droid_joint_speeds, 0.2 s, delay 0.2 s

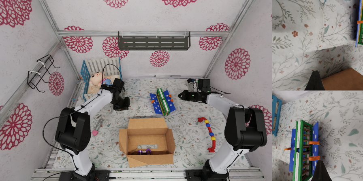R joints -4 106 70 -17 -30 7, 463 -247 111, 56 47 -68, 15 -87 -47, 0. L joints -19 107 83 -50 18 -23, 367 117 107, 15 -37 -92, -2 -93 37, 0. Camera -57 52 803, 64 1 -77, -1 -100 -1

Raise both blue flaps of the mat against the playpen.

[-0.02, 0.14, -0.06, 0.21, 0.02, 0.03, 1.00, -0.14, 0.28, 0.04, 0.57, 0.04, -0.41, 1.00]
